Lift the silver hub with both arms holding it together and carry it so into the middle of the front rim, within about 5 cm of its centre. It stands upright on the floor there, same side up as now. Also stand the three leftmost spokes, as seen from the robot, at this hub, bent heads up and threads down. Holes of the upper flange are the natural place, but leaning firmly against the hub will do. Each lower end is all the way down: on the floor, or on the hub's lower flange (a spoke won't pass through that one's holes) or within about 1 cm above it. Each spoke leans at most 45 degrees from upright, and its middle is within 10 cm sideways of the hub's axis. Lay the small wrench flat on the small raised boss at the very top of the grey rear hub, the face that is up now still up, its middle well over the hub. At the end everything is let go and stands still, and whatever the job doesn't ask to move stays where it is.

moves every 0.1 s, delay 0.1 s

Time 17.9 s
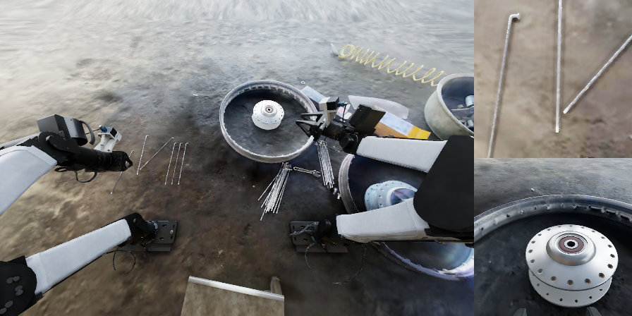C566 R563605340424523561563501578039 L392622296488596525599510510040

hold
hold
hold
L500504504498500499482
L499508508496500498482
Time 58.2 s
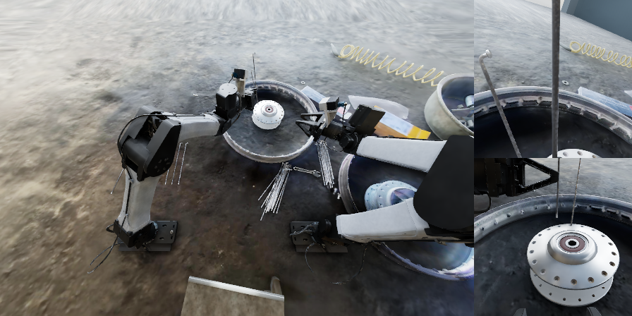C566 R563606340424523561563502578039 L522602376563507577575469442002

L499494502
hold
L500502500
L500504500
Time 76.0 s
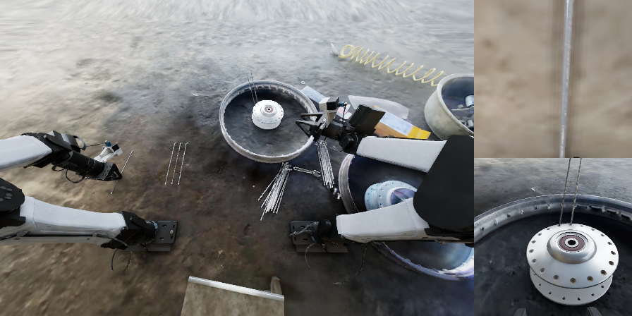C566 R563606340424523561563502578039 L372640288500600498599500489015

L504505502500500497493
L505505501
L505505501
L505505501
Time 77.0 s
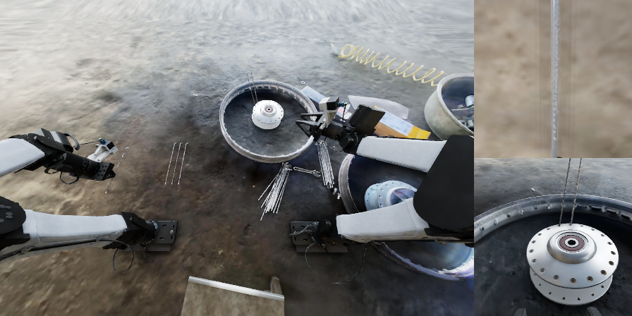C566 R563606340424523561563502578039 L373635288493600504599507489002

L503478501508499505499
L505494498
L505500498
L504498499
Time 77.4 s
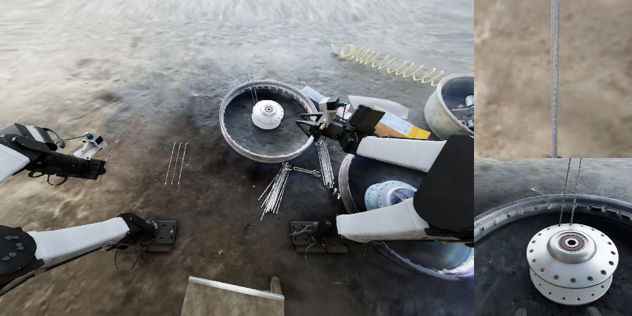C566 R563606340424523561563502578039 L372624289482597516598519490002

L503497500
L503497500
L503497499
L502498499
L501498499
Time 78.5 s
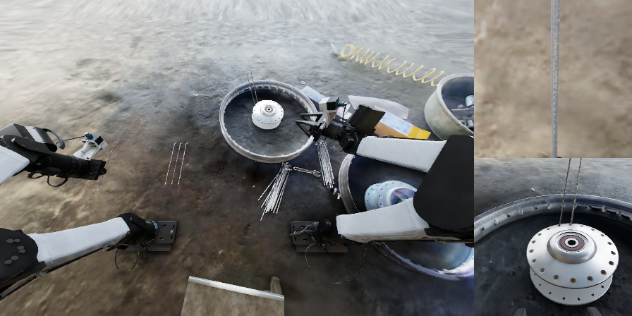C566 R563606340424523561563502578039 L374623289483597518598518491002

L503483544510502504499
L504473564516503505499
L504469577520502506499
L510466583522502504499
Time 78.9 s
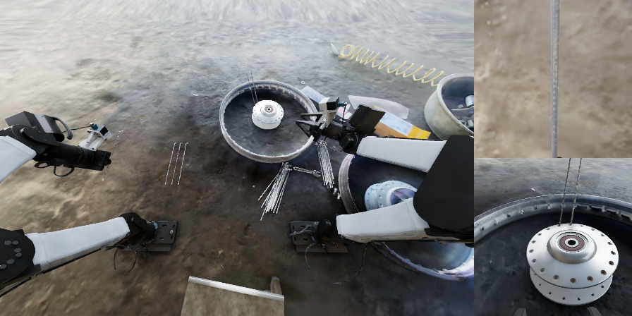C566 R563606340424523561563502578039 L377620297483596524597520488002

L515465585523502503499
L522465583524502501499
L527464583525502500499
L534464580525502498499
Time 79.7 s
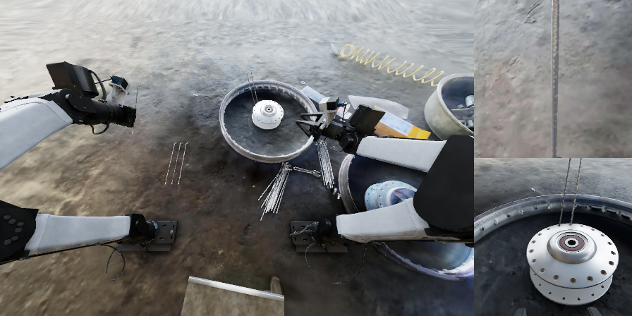C566 R563606340424523561563502578039 L401604343491579561596523485002

L558461564525504490499
L563461559525505489499
L566462556525505487499
L570464550524506485499
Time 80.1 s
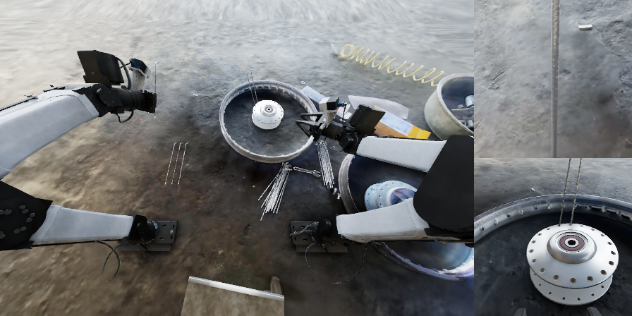C566 R563606340424523561563502578039 L419598356501569572597517482002

L573464546524506484499
L576466539523507483499
L579466534523508482499
L580466527522508480499
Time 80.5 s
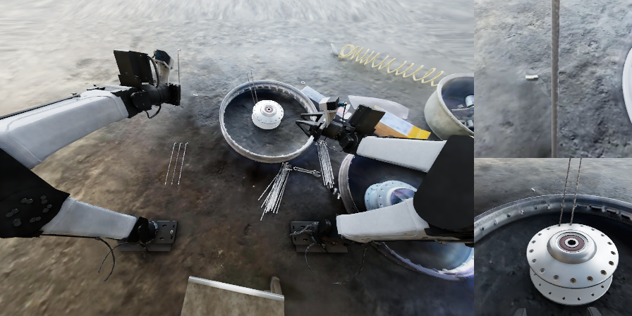C566 R563606340424523561563502578039 L446594366519555581596505474002

L581465522522509479499
L582465515521509478499
L582466509520510477499
L582471502518510477499
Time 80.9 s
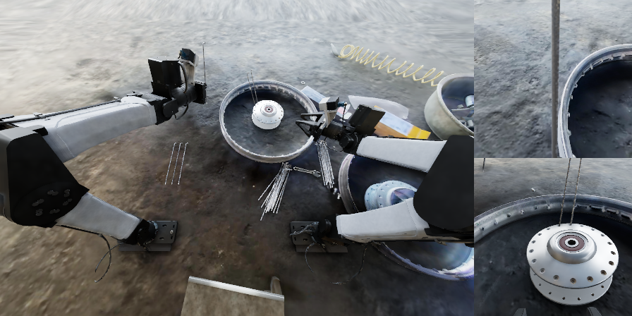C566 R563606340424523561563502578039 L473591368538539584592492463002

L581475496517511476499
L576483493515511476499
L571489491514510477499
L559497497512508480499
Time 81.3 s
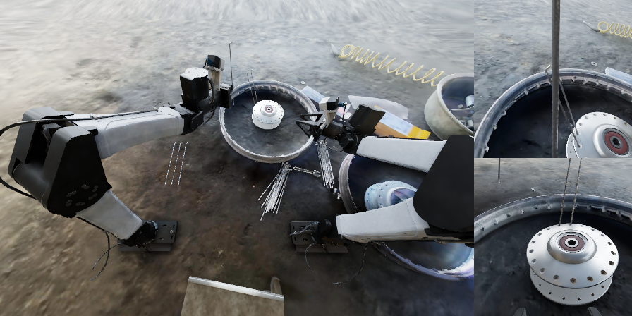C566 R563606340424523561563502578039 L500590364555523580583478449002

L549501503511506483499
L535502514510503487499
L526498522510500489499
L519494524510499491499
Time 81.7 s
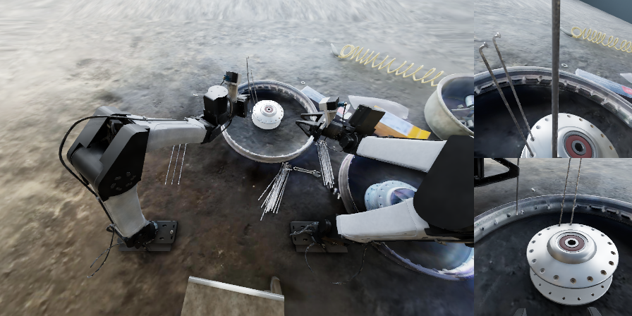C566 R563606340424523561563502578039 L515599363563516576576470443002

L516495523509499493499
L512496518508499495499
L509496515507499496499
L506494511507499496499
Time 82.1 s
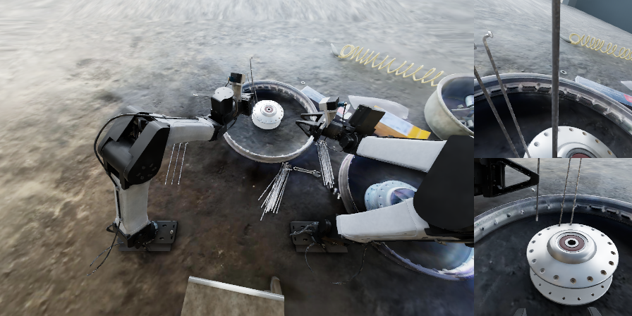C566 R563606340424523561563502578039 L519602368563512577575468442002

L504491509507499496499
L503490508507499496499
L503489507507499496499
L503489507506499496499
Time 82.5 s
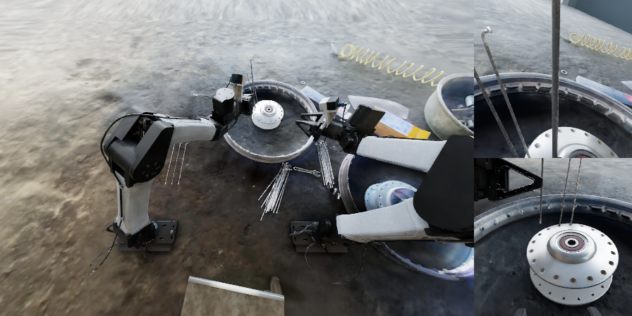C566 R563606340424523561563502578040 L519603370563511577575468442002

L503489507506499496499
L503490506506499497499
L502491505505499497499
L500494503504499498499
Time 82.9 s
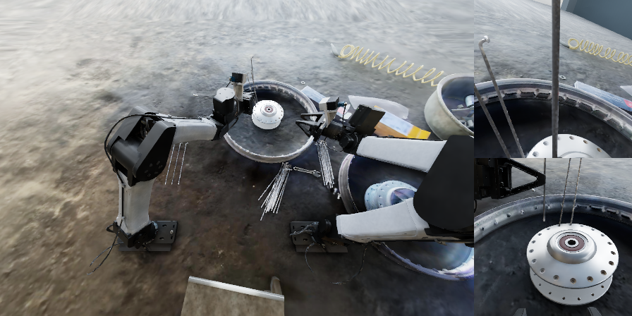C566 R563606340424523561563502578040 L520602371564508577575468441002

L500495502503499499499
L500497501
hold
hold
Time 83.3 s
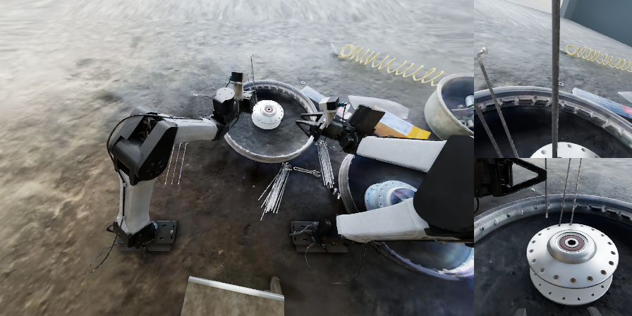C566 R563606340424523561563502578040 L521600371564504577574468441002

L499502500
L499502500
L499502500
L500502500
L500502500
L500502500
hold
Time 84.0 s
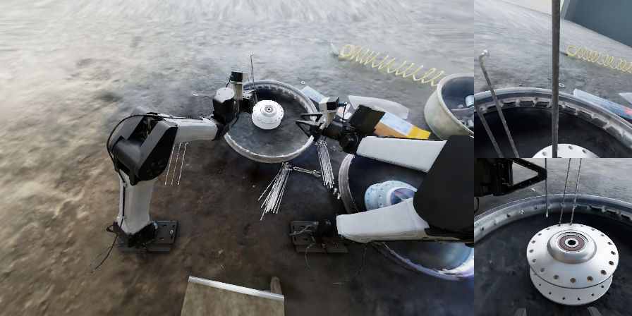C566 R563606340424523561563502578040 L520600371563504577574469441002

hold
hold
hold
hold
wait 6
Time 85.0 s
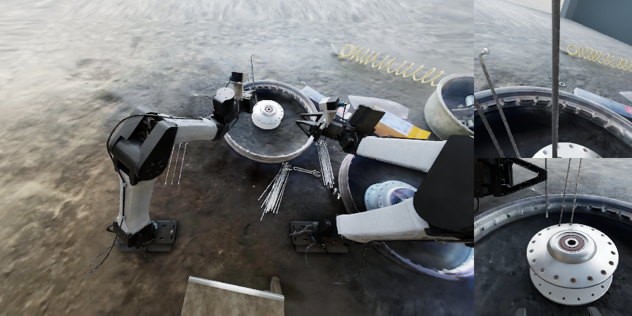C566 R563606340424523561563502578040 L520600371563505577575469441002

hold
L501503500
L501506500499500500499
L502508501
L502509501499501501499
L502508501
L503507501499501500499
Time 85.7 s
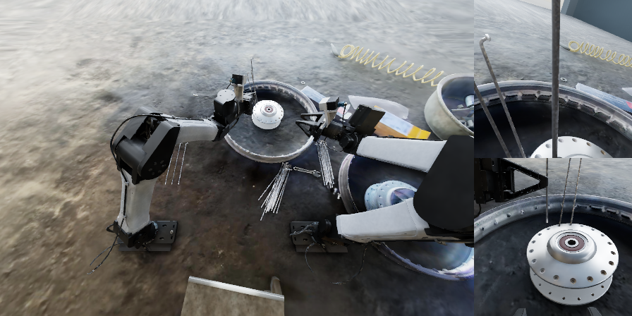C566 R563606340424523561563502578040 L520604372563507577575469441002

L503506501
L503504500
L502505500499500500499
L502505500
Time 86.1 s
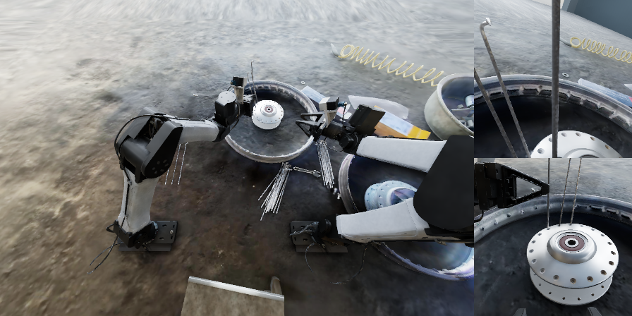C566 R563606340424523561563502578040 L521606372563508577575469442002

L501503500
L500503501
L500502501
L499501502500500500499
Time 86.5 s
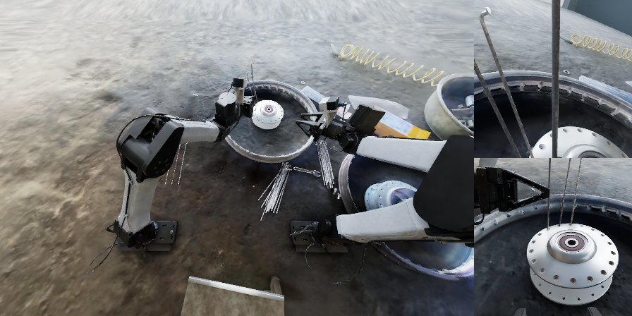C566 R563606340424523561563502578040 L521608372563509577575469442002

L498501502
L497502503
L496503503
L496504504499499500499
L496504503
L496506503
L495507504
L495507504
L494508504
L493509505498499501499
L492510505
L492510505
L492510505
L492510505
L492510505
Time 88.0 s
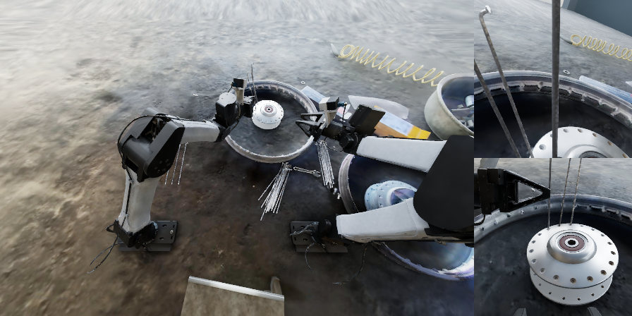C566 R563606340424523561563502578040 L521608372563509577575469442002

L493510505
L494510503
L498507500
L498503500
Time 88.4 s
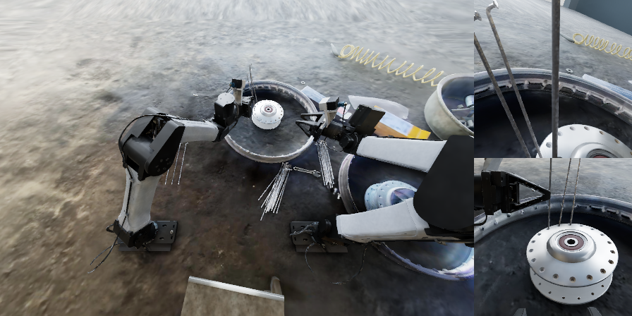C566 R563606340424523561563502578040 L519610373563509577575468442002

L499503500
L498503500
L498503500
L498503500
L499503500
L499503500
L498503500
L499503500
L499503500
L499503500
L499502500
L499502500
L499502500
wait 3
L501502499
L503504498
L505506497
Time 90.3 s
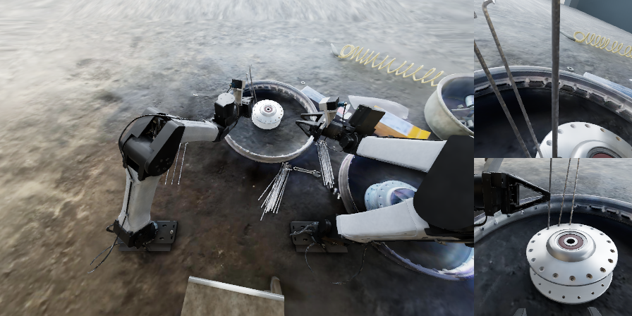C566 R563606340424523561563502578040 L519610373563510577576468443002

L506508496500501501499
L507509496
L507512496
L508514495500503500499
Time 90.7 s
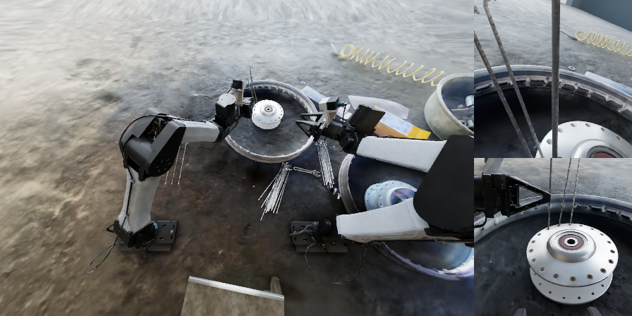C566 R563606340424523561563502578040 L520611373562511578577469443002

L508514495501504500499
L507511495501504499499
L507509495501504499499
L507509495501504499499
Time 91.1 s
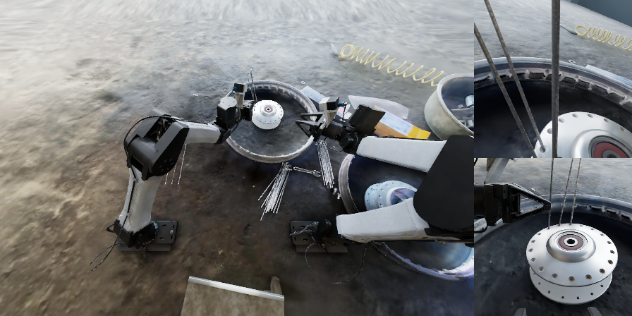C566 R563606340424523561563502578040 L521615372563512577576471443002

L507508495501504499499
L507510494501503499499
L507511494501503498499
L507508495501503498499
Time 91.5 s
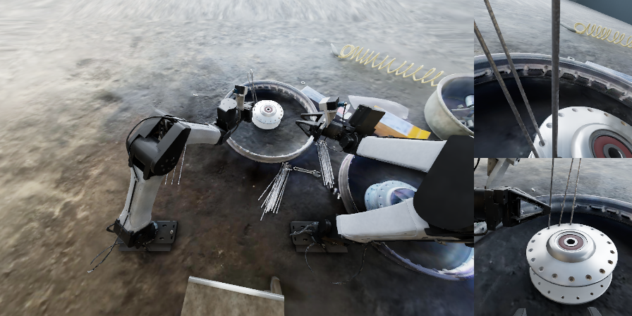C566 R563606340424523561563502578040 L521617372563513576576472442002

L506504496501502498499
L505499497501502497499
L505498498501502497499
L505498498501502497499
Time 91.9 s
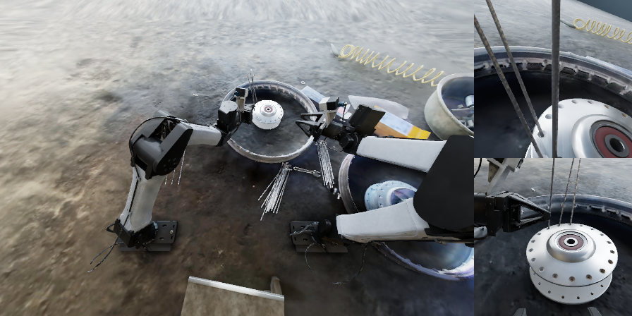C566 R563606340424523561563502578040 L522619371564514576576472441002

L505498498501502497499
L505498498501502497499
L504498498501502497499
L504496498501502498499
L503496498
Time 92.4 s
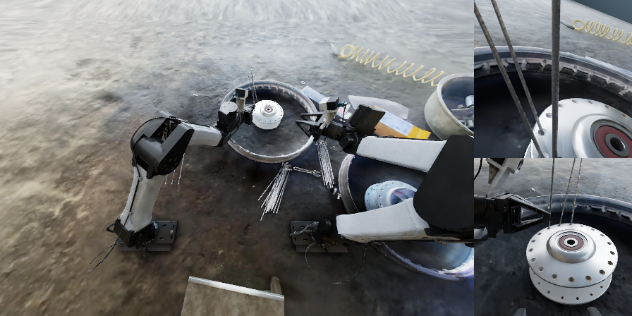C566 R563606340424523561563502578040 L522619371564512576575471441002

L503496498
L503496498
L503496498
L503496499
L502496499
L502496499
L502497499
L502497499
L501497500
L501497500
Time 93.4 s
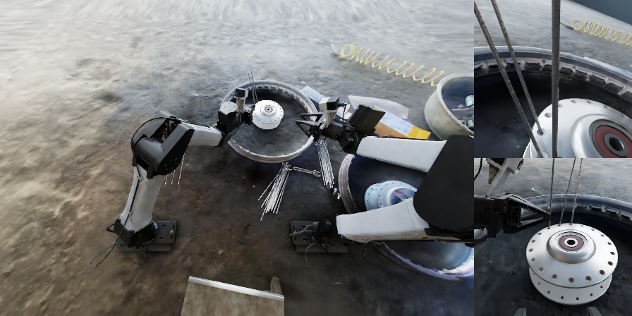C566 R563606340424523561563502578040 L522619371564512575575471441002

L500497501
L500497500
L500497501
L501497500
L501497500
R500499500501500500492 L500496500501500499522
R500499500500500500492 L500496501501499499522
R500500500500500500495 L500496501501499499515
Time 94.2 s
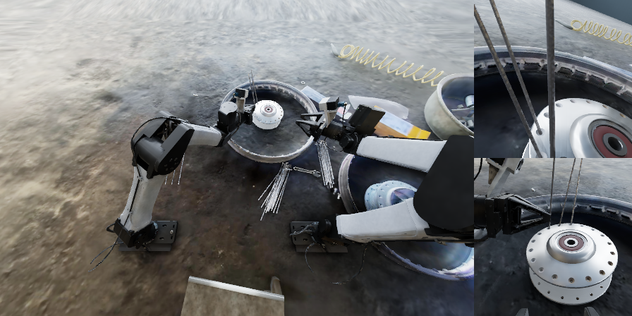C566 R563606340424523561563502578035 L522619371565512575575471440015

L500495501
R504498497 L491488492500499500500
R508497493 L484482482498499501500
R514496487500501497500 L473470469495500504500
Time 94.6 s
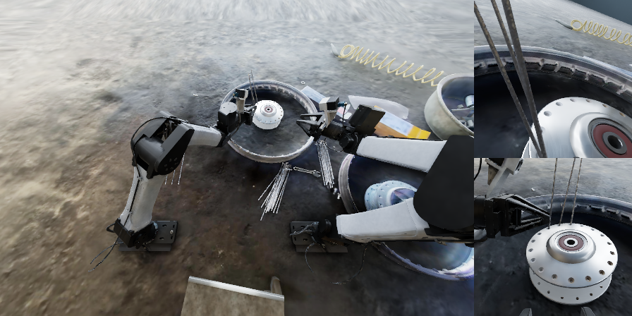C566 R564606340424523561563502578033 L521621369565514575575471441023

R517494481500501495500 L469448464494500505500
R515493476500502489500 L462434461491500508500
R512496473499502484500 L455437460487500511500
R505504474497504477500 L453458462482500515500
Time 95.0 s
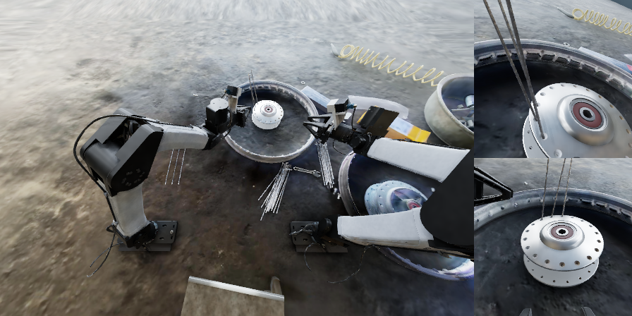C566 R569604336428527564566498575033 L512607358564522574576470443023

R502511476496506472500 L454482464479500518500
R501516475494506468500 L464506470479501518500
R501521472492505465500 L473517475481501516500
R505525466490504464500 L483515482487502512500
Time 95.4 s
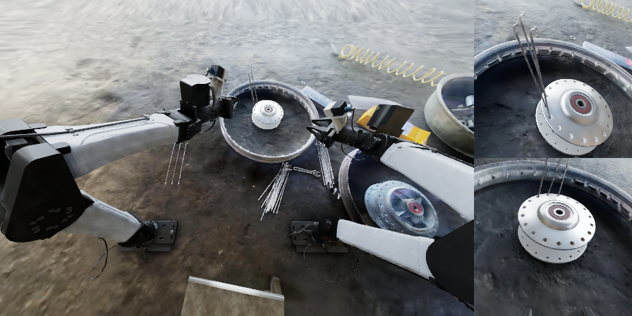C566 R570602330440544567566479572033 L500594350560538571580471448023

R510528462489504463500 L490505488493502507500
R515527458489503463500 L494492493498502504500
R517526455488501463500 L496485496
R521523452488500463500 L497482498
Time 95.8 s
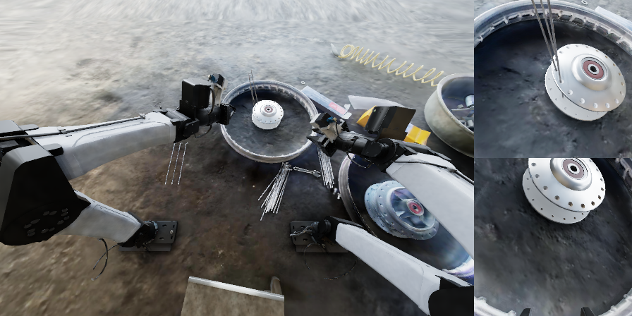C566 R571605320461564566558461572033 L497601347557550565582472450023

R522521450487498463500 L497481498503501500500
R524523450485497464500 L498483499503501500500
R524524451483496466500 L498490499
R522532457479496471500 L499498500
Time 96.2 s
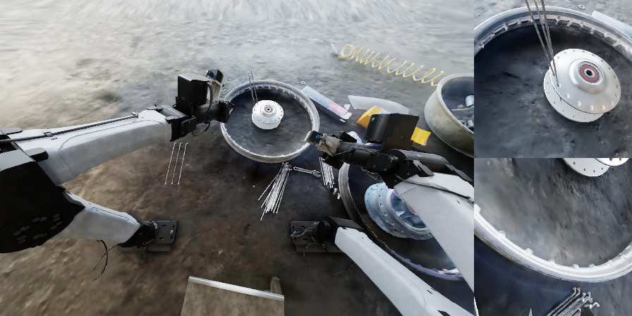C566 R576608308484579560541450576033 L496596347557549566582473449023

R520538462476496476500 L500504499
R515541472475497484500 L500504500
R511542478475498490500 L500503500
R507534484479498494500 L500502500
